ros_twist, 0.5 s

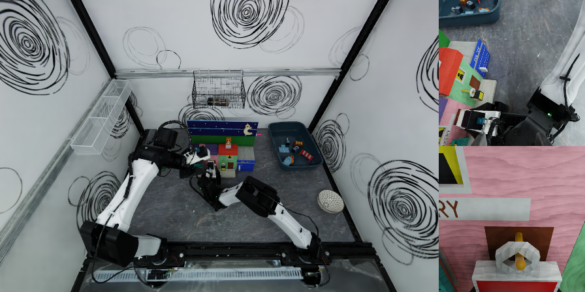R 415 93 42, 98 -3 -18, -3 -100 1, 45. L 265 119 285, 18 -75 -63, -98 -12 -14, 38. Camera -128 55 890, 64 0 -77, -1 -100 0

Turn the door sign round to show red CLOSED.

right_twist: {linear: {x: -0.022, y: 0.000, z: 0.011}, angular: {x: -0.01, y: 0.00, z: -0.01}}
right_gripper: {position: 0.060}
left_twist: {linear: {x: 0.015, y: 0.079, z: -0.004}, angular: {x: 0.10, y: 0.02, z: 0.59}}
left_gripper: {position: 0.089}
